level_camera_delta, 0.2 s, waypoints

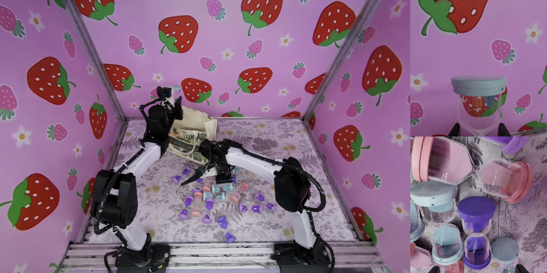R 80 789 421, 11 98 16, -10 -16 98, 62. L -124 523 644, 22 -7 97, 98 1 -22, 32. Camera 880, 0 77 64, 100 0 0

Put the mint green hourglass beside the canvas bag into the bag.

R500512503500501500481 L497497496503499499468
